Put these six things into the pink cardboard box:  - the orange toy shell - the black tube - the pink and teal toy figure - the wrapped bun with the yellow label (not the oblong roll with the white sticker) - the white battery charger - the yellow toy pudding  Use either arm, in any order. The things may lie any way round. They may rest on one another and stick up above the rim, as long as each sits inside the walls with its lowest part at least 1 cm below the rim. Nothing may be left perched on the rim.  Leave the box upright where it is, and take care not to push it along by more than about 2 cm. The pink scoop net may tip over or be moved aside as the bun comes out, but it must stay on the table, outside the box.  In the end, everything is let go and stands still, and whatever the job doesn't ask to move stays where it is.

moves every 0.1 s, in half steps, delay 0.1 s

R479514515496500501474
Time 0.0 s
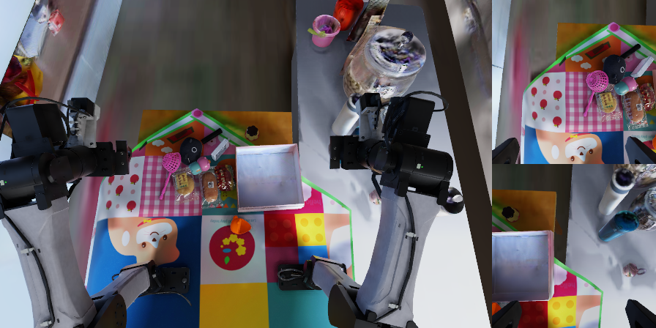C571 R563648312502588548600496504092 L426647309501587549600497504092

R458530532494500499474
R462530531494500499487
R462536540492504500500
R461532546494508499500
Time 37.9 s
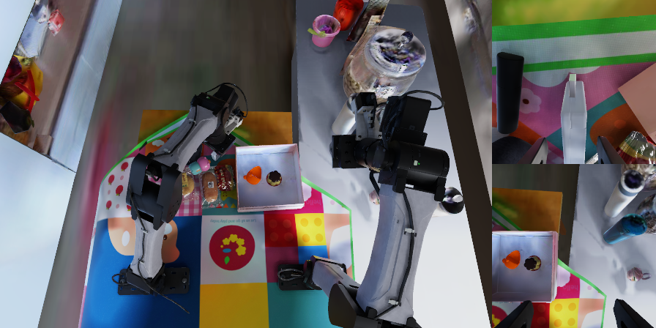C571 R561650313498588548600498507071 L481714338500600499580499440044

R510490489499506496500 L499508496
R508490492499506496500 L499508496
R508494492499506496500 L499508496
R508494492499506496500 L499508496
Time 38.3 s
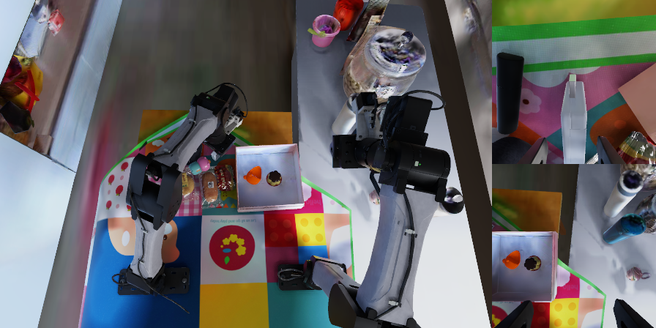C571 R561649313499588548600498507071 L481714338500600499580499440044

R508494492499506496500 L497508497
R508494492499506496500 L498506499
R508494492499506496500 L498504499
R508494492499506496500
R509492494501506496500
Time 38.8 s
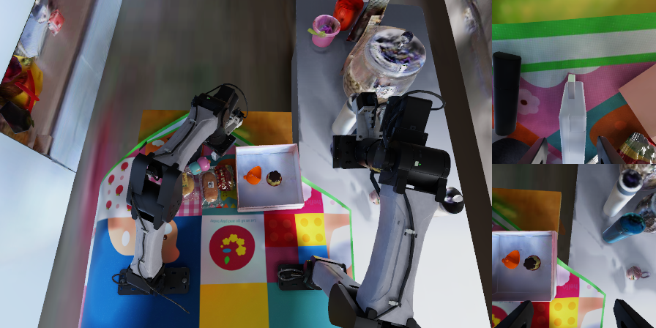C571 R561649313499588548600497506071 L481715337500600499580499440044

R505494497
R503494497
R501496498
R500494498
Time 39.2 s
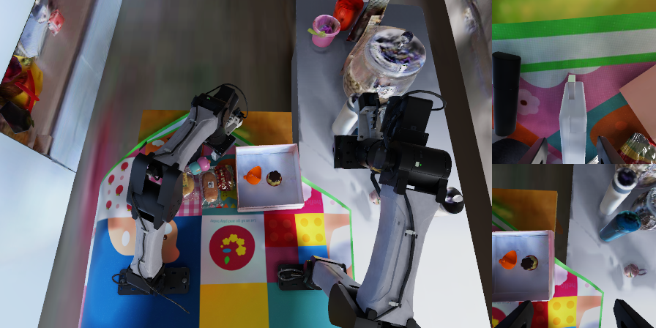C571 R562649313501588548600496504071 L481715337500600498580499440044

R500494498
R500494498
R500494498
R500494498
R500496498
R500496498
R499496496
R499496496 L500500498500500500460
R499496496 L500500498500500500460
R499496496 L500500500500500500480
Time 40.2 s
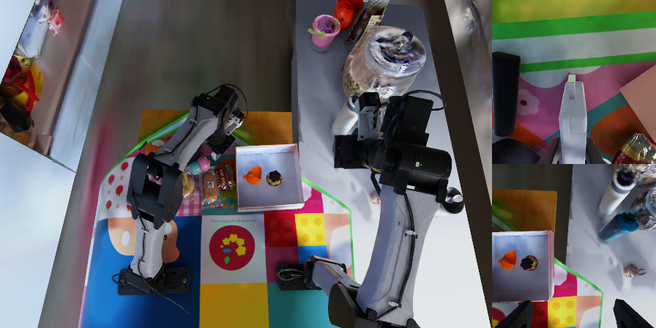C571 R563649313502588548600496504071 L481715337499600498580500439018

R500496498 L501500498500500500486
R500496498 L501500498500500500486
R500496498 L501500498500500500486
R500496498
R500496498
R500496498
R500496498
hold
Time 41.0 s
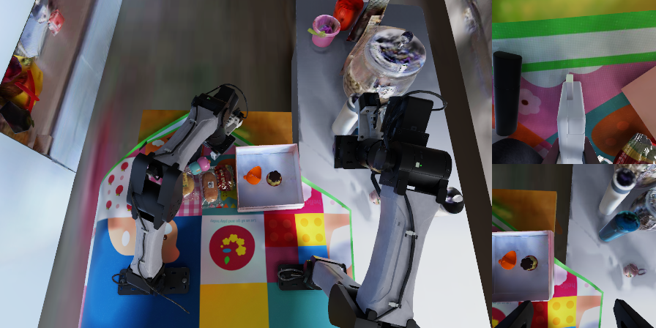C571 R562648312502588548600496504071 L480715337499600499580500439015

hold
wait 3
L502472500
L501444498
L503402497
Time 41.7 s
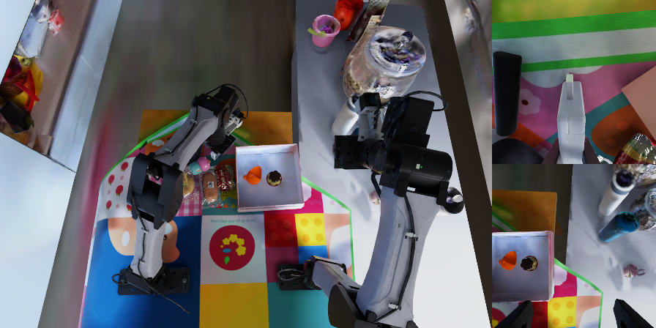C571 R562648312502587548600496504071 L480715337499600498580500439015

L506366499
L523356482507498494490
L535368457509498494490
L550408431503496495490
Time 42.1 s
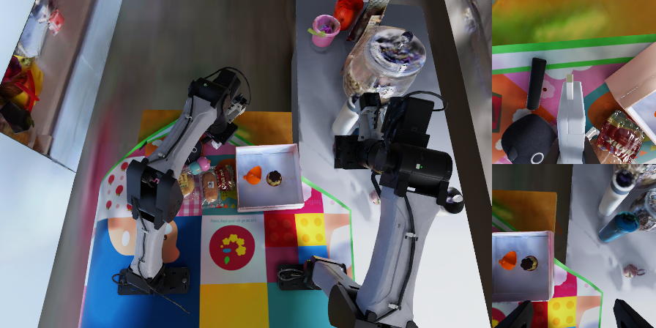C571 R562648312502587548600496504071 L484699340501600504579501438015

L562416430506494492490
L564420440510492489490
L562436442508488490490
L561450443504488493490
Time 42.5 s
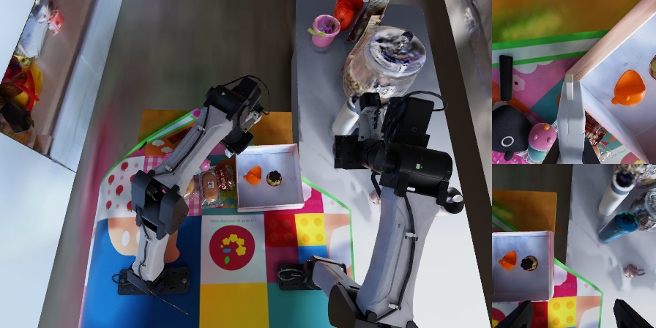C571 R562648312502587548600496504071 L495692330502600504577501436015

L562460442503486493490
L564460442504488491490
L565460444506486488490
L564460448506486488490
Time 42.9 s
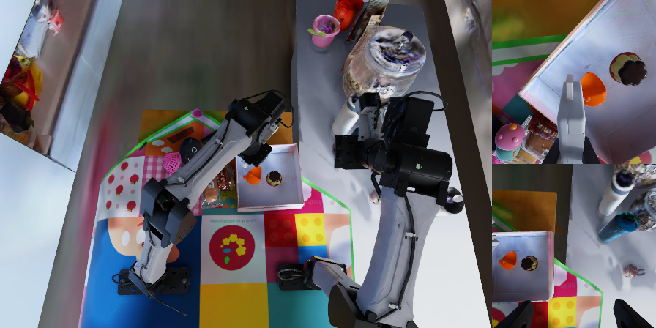C571 R562648312502587548600496504071 L507692321503600504577500436015

L567458451510486483490
L572456456513486478490
L574456458515486476490
L576466464514488474490
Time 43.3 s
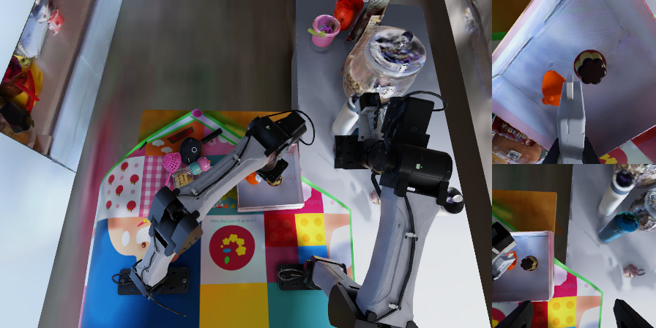C571 R562648312502587548600496504071 L517694311503600504578500437015

L577478468514488474490
L572488473513488474490
L558506486507488484490
L545518498502488491490
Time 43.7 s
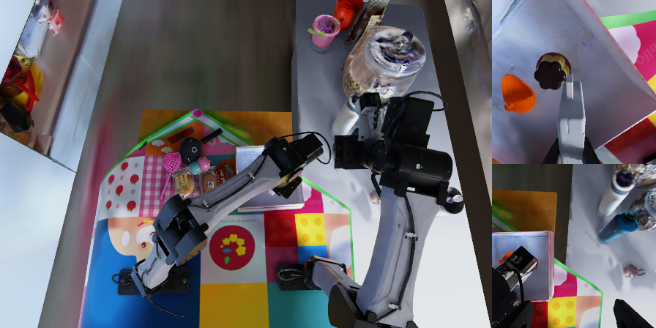C571 R562648312502587548600496504071 L527698303507600506578498437015

L534532506497488497490
L525534509496490499490
L521534511496492501490
L521520511498492499490
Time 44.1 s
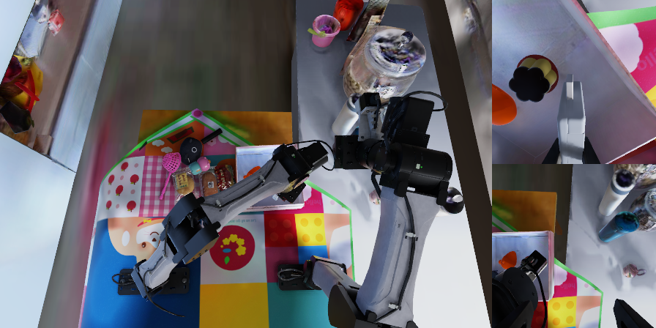C571 R562648312502587548600496504071 L529706301503600503579499439015

L521514511500494498490
L521512511500494498490
L521506510500494498490
L521500510499494496490
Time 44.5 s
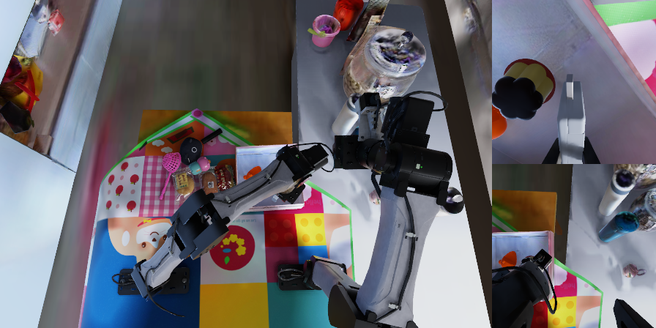C571 R562648312502587548600496504071 L529712302500600500580500440015

L518498508500494498490
L514498507
L512500506498494499490
L509502504
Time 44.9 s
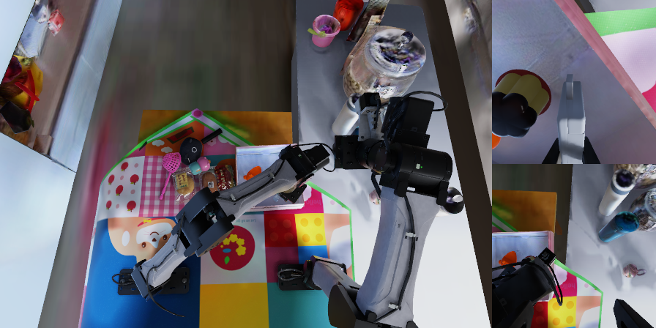C571 R562648312502587548600496504071 L531714302499600500580501440015

L509500502
L509500502
L509500502
L509500502
L509500502
L509500502
L509500502
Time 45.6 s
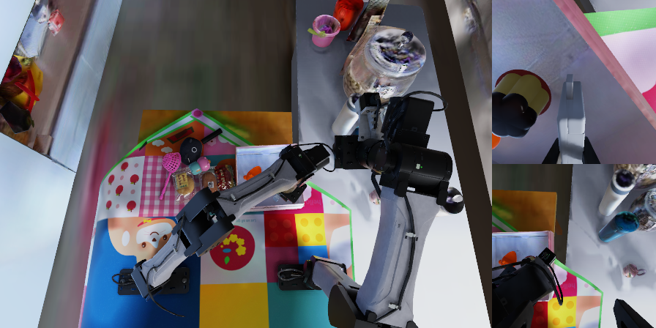C571 R562648312502587548600496504071 L531714302499600500580501440015

L509500502
L509500502
L507500503
L507500503
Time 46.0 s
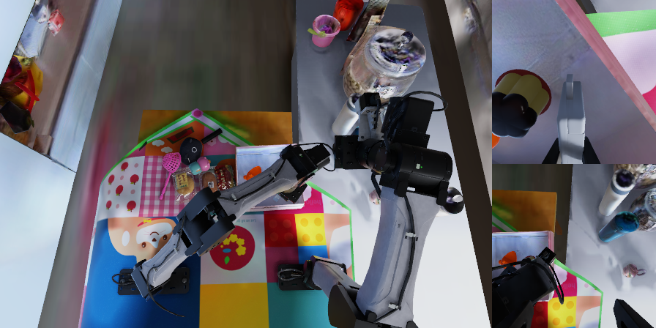C571 R562648312502587548600496504071 L531714303498600499581501441015

L507500503
L507500503
L507500503
L507500503
L507500503
L507500503
L505500503
L505500503
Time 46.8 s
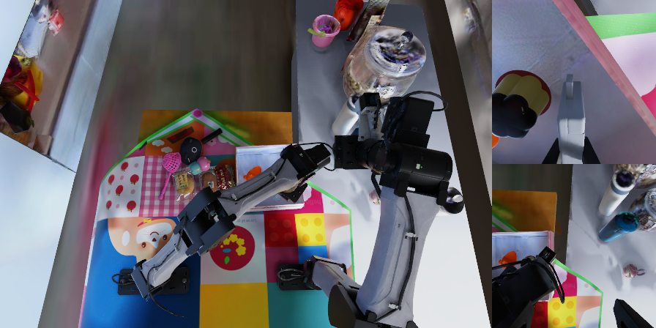C571 R562648312502587548600496504071 L531714303498600499581501442015

L504500501
L504500501
L504500501
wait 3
L504500501500500500514
L504500501500500500512
L502500501500500500510
L500492500
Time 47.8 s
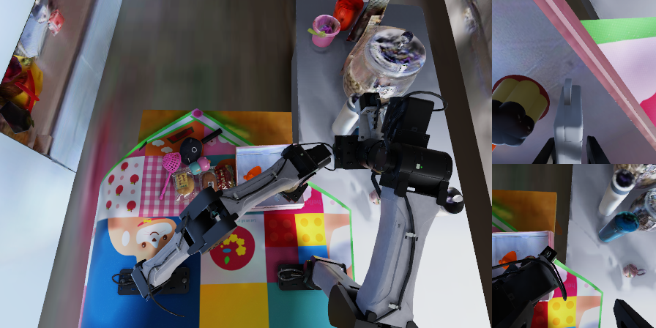C571 R562648312502587548600496504071 L531716303498600499581501442026

L500484500
L500484500
L502452500508502490500
L502422501512502483500
L494380508518502473500
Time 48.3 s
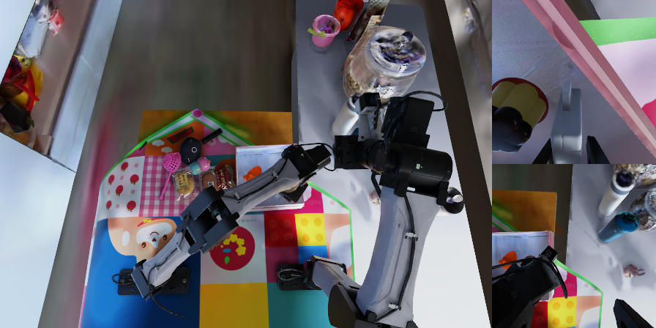C571 R562648312502587548600496504071 L532716303498600499581501442026

L485336514526502463500
L489352513523502468500
L470386532519504477500
L449430547514508491500
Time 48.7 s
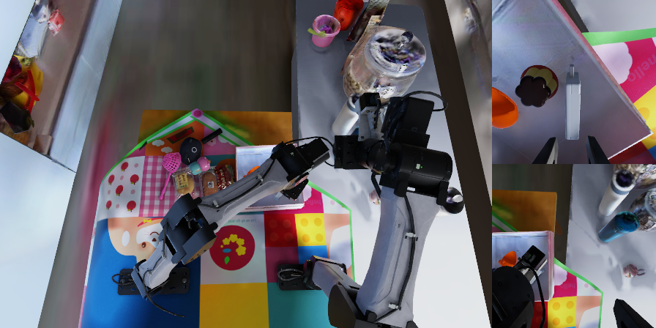C571 R562648312502587548600496504071 L531700304510599508582496443026

L431452557512512497500
L422456559510516500500
L421456558509520502500
L422456553509522504500
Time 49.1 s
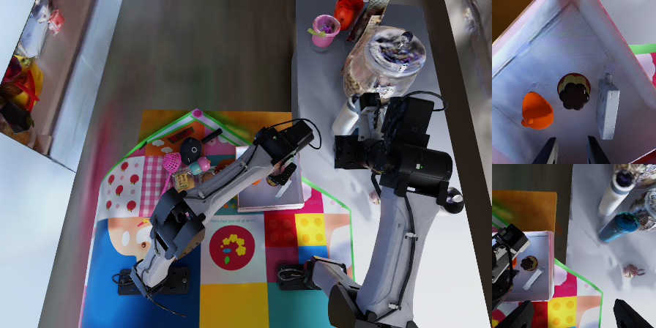C571 R562648312502587548600496504071 L522698314510599510582497442026

L444456532507520503500
L444458532505522503500
L439458537503522503500
L429464546501522504500
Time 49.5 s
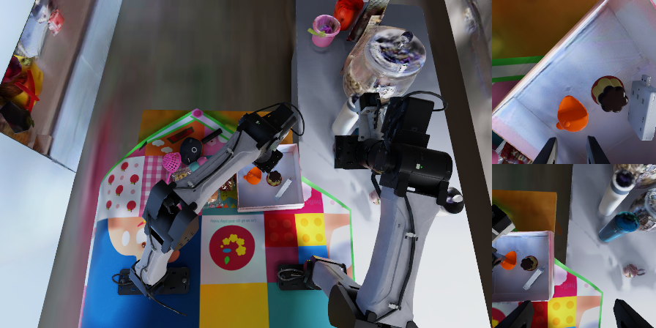C571 R562648312502587548600496504071 L514697323509599511578499438026

L438474535499518504500
L437488531496520507500
L439494529492522508500
L433492536491524506500
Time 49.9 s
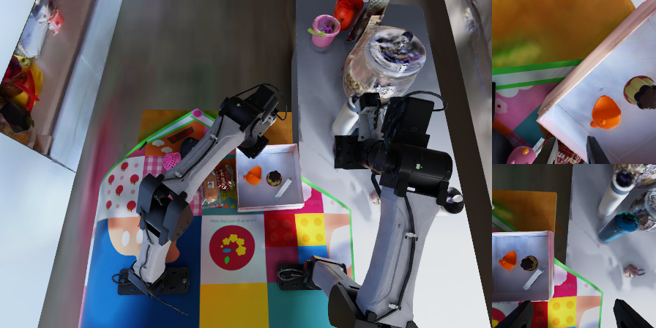C571 R562648312502587548600496504071 L505695332509599512576501435026

L442488526493518504500
L438488525495518503500
L438488525496520501500
L434490536498522499500
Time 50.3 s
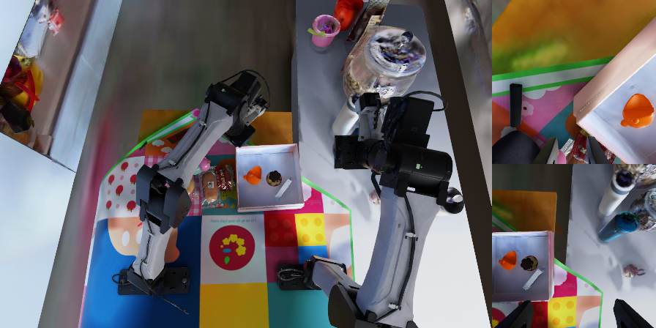C571 R562648312502587548600496504071 L496696340507599510573501431026

L446490525498520499500
L443496528498520499500
L447500527499522496500
L446502533501522496500
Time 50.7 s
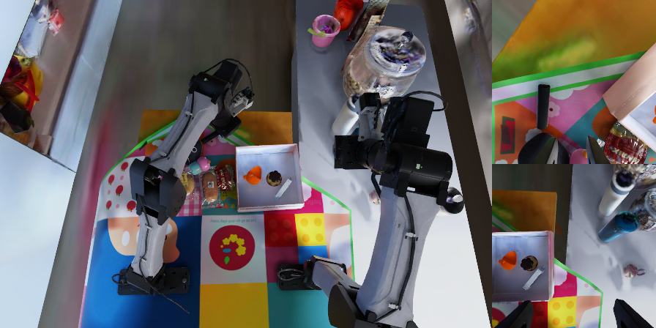C571 R562648312502587548600496504071 L487697347509599510569501428026

L455500525501518496500
L468510520501516496500
L486516509503516495500
L494520508503516495500
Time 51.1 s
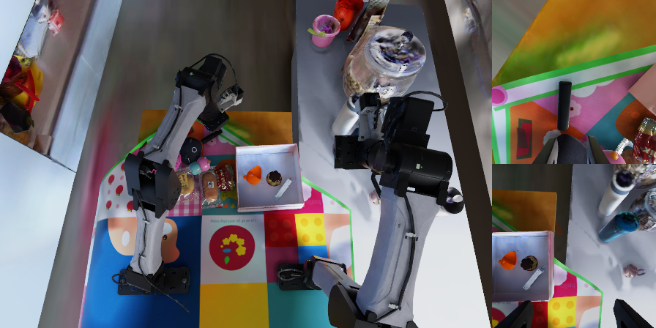C571 R562648312502587548600496504071 L479700352509599508566500425026

L495524503501514496500
L491516506503512495500
L491514506503510495500
L491514504501508498500
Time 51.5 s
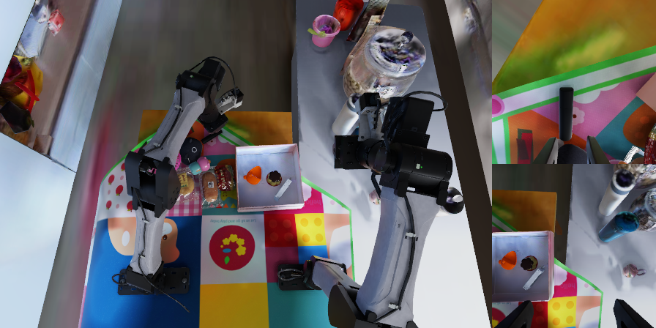C571 R562648312502587548600496504071 L479704353511599508564499423026

L493512504501508498500
L492514502501508498500
L490516500500508498500
L491512498499508496500
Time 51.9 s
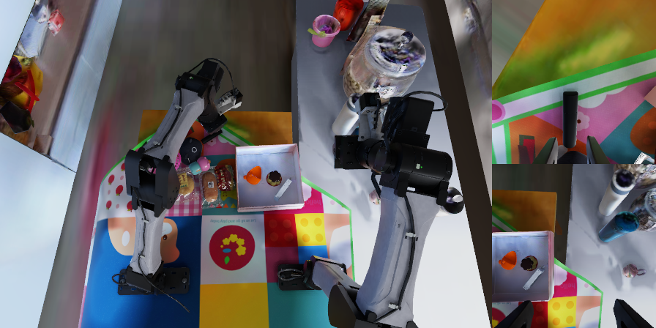C571 R562648312502587548600496504071 L478707354511599509563500422026

L494504499501506496500
L495500495499506496500
L497496495500506498500
L497494495500506498500
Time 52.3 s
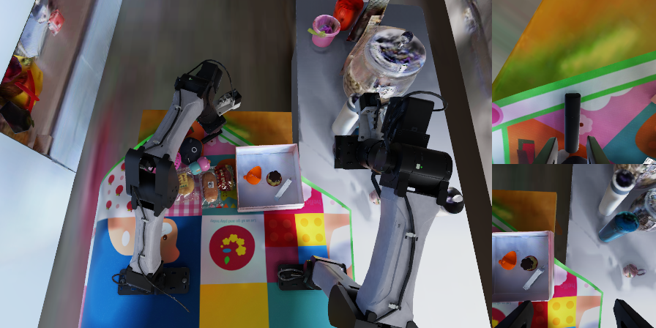C571 R562648312502587548600496504071 L478708354512599509563499422026

L497494495500506498500
L497494495500506498500
L497494495500506498500
L497494495
L497494495
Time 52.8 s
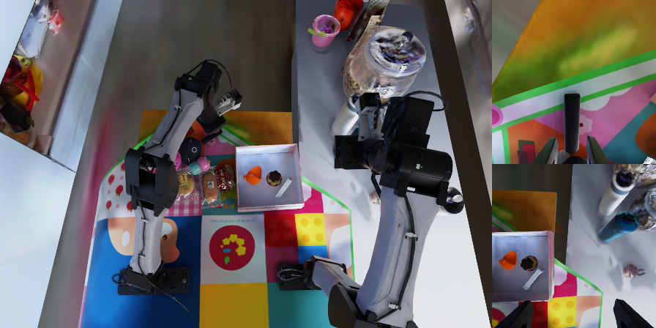C571 R562648312502587548600496504071 L478708354512599508561499421026

L497494495
L499494496
L500492498
L500492498
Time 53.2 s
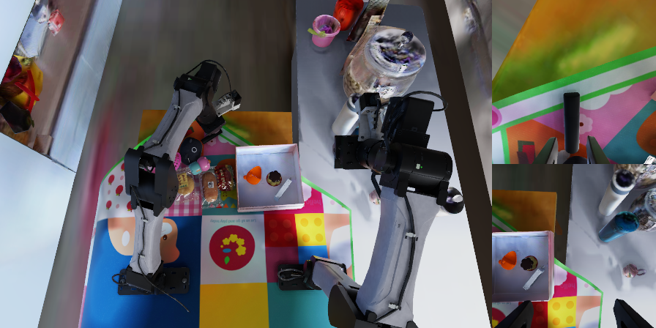C571 R562648312502587548600496504071 L477709354512599508560498420026

L500492498
L500492498
L500492498
L500490498
L500490498
L500490500
L500490500
L500490500
L500490500
L500490500
L500490500
L499508502502500500518
L497526503502500500518
L497538503502500500509
L498536509
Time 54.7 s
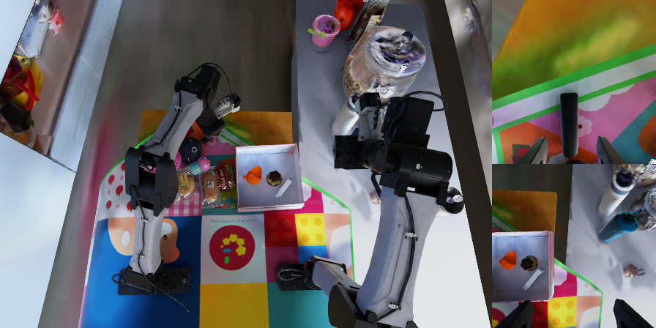C571 R562648312502587548600496504071 L477712353512599506560497420044

L503526512508500498500
L503514514508500498500
L503512512506500499500
L503508512506500499500
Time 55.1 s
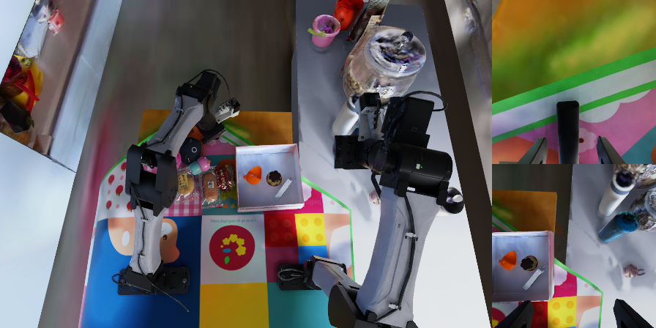C571 R562648312502587548600496504071 L476718353512599506560497420044

L502512508
L501518504
L501518504
L501518506
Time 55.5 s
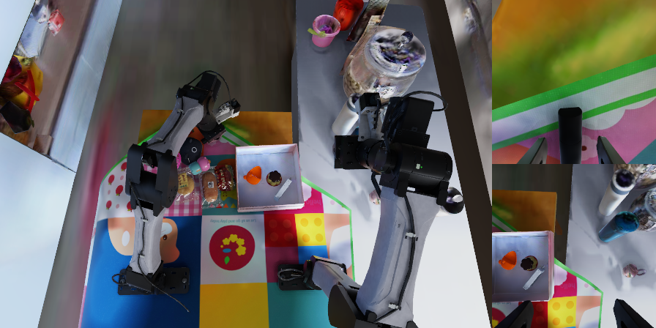C571 R562648312502587548600496504071 L477719353512599507560498420044

L501514504
L501510504
L501508504
L500506502
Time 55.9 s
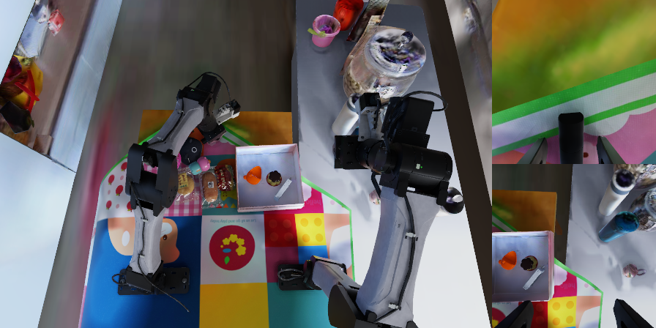C571 R562648312502587548600496504071 L477721354513599508560499420044

L500506502
L500506502
L500506502
L500506502
L500506502
L500506502
L500506502
L500506502
L500506500
L500504500
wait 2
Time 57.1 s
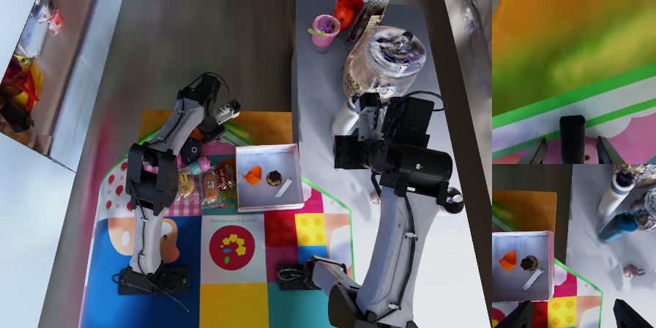C571 R562648312502587548600496504071 L477721354513599508560499420044

L500502500500500500460
L500502500500500500460
L500502498500500500479
L500502498500500500483
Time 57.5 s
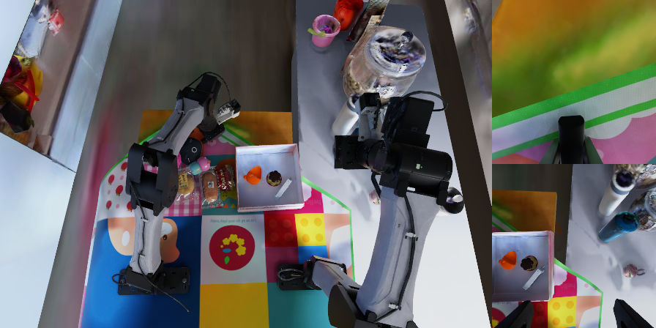C571 R562648312502587548600496504071 L477721354513599509560499420018

L500502498500500500483
L500502498500500500483
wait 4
L500474498
L500446498
L501404498500506500490
L503362497500514500490
L518352473500524500490
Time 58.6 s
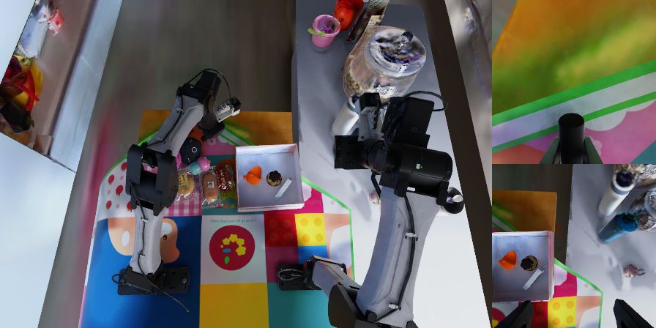C571 R562648312502588548600496504071 L477715356513599510559500419018

L530368435494532501490
L542422400485534506490
L556434390489534505490
L564432397496532501490
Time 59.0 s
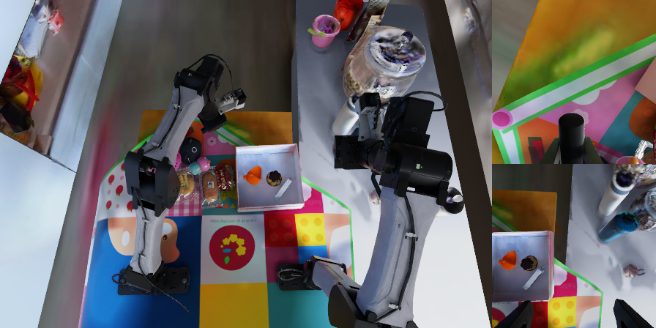C571 R562648312502588548600496504071 L481702352514599507549500413018

L562434403501530498490
L556442413503528497490
L555452417503526497490
L560456424507526494490
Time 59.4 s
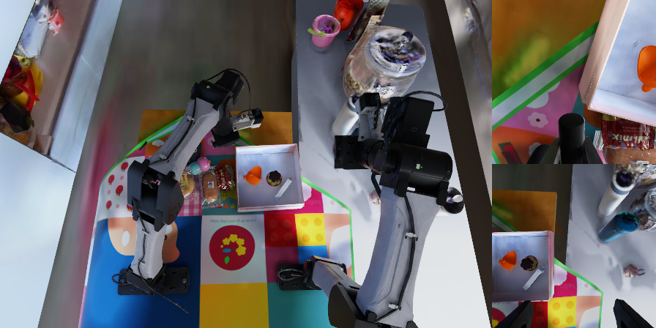C571 R562648312502588548600496504071 L491699337513599501534496406018

L565456427509526494490
L566452429510526491490
L566450431510526491490
L564452432510524491490
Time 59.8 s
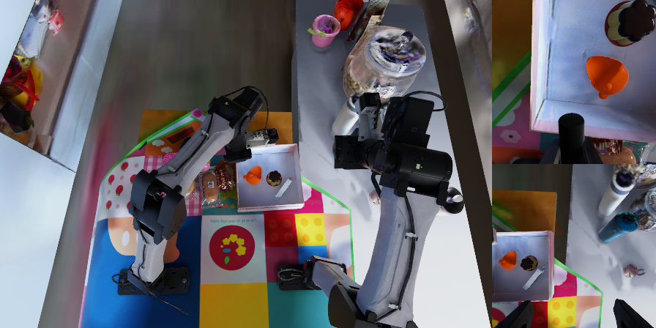C571 R562648312502588548600496504071 L500699325512599498521495402018

L562456430508524492490
L560468431508524492490
L558480431508524492490
L557486435508524492490
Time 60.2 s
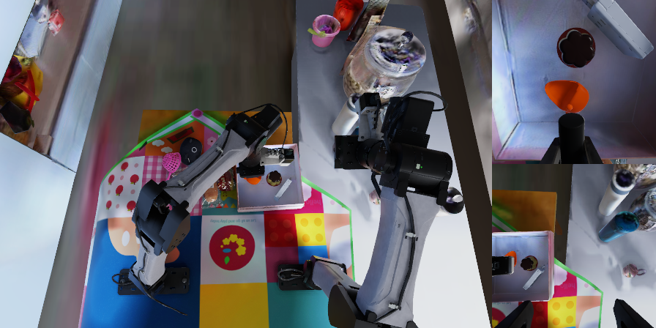C571 R562648312502588548600496504071 L510700313512599496507496400018

L546506452508518490490
L538522469510510489490
L528530479510504489490
L525510494510502489490
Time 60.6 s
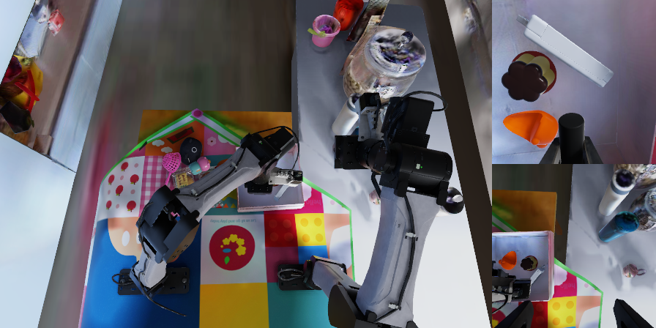C571 R562648312502588548600496504071 L515709304510599494498494400018

L526500504511500487490
L524500507511498487490
L515508501508498492490
L515504501506498492490
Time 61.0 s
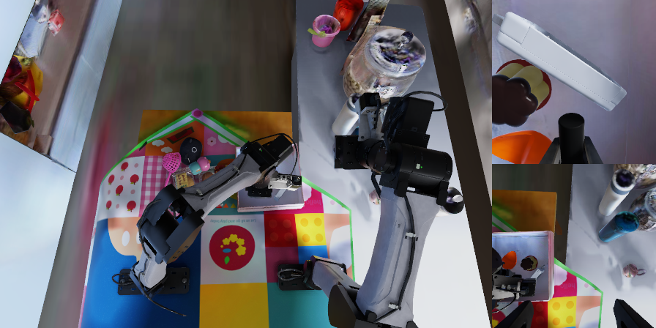C571 R562648312502588548600496504071 L516715304512599496497496400018

L517498502506498492490
L517496502504498493490
L514498499505498495490
L512502497
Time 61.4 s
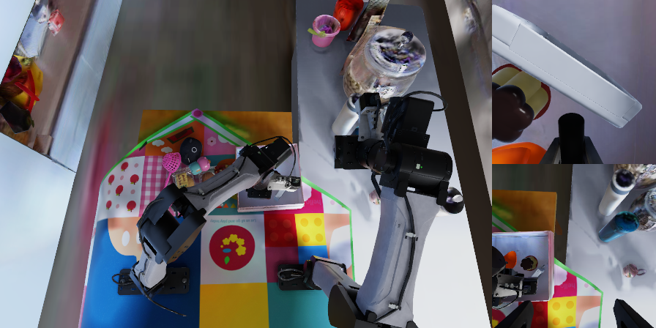C571 R562648312502588548600496504071 L516718304514599497496498400018

L509504496
L511504495
L512498497
L511496495
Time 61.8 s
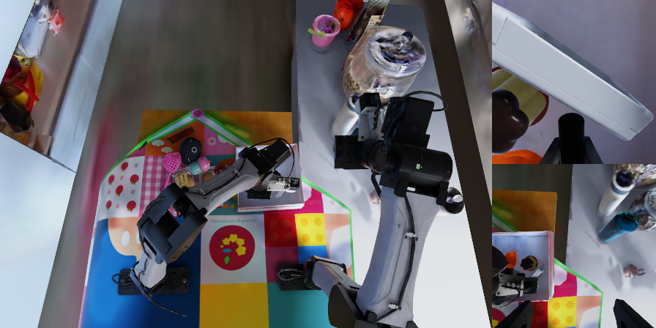C571 R562648312502588548600496504071 L516720304515599498496499400018

L509494496
L507494494
L506494492
L506494492
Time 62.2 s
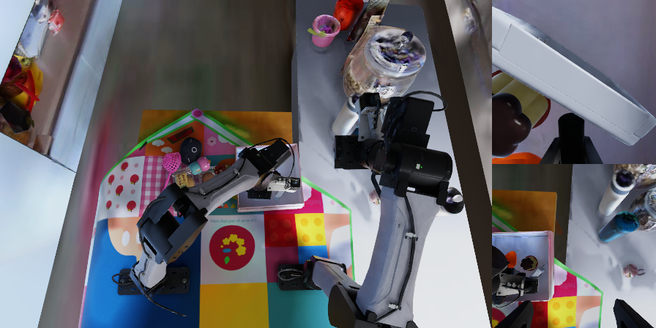C571 R562648312502588548600496504071 L517720305516599499496499400018

L507494494
L507494494
L507494494
L507494494
L506494492
L507494494
L505494497
L502494500
L502494500
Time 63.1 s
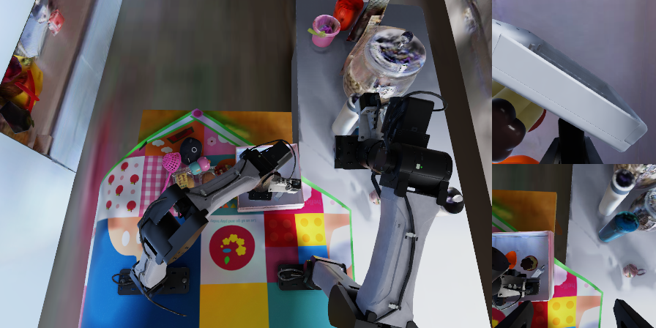C571 R562648312502588548600496504071 L517720304515599498496499400018

L502494501
L502494501
L502494501
L502494501
L502494501
L502494501
L502494501
L502494501
L502494501
